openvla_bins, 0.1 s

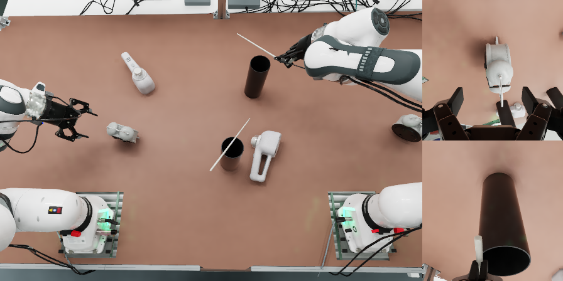R 255 -298 912, -41 -4 91, -62 74 -24, 5. L -445 -54 944, 59 27 76, 35 -93 6, 83. Camera 1041, -2 -32 -95

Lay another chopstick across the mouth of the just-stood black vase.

128 133 134 128 128 128 1 132 130 134 128 128 128 240
